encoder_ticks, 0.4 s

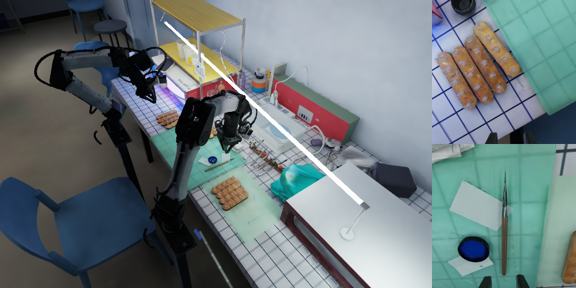R joints 23 121 100 -77 -3 27, 339 -153 86, -15 0 -99, -6 -100 1, 18. L joints -16 53 50 -63 6 14, 196 236 170, 36 -21 -91, -51 -86 0, 19. Camera -133 -806 907, 39 60 -70, 84 -55 -1
2312,3425,3187,1173,2009,2351,18,1865,2656,2622,1330,2117,2202,19

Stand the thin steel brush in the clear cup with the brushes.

2311,3431,3140,1232,2010,2350,18,1865,2656,2622,1330,2117,2202,20
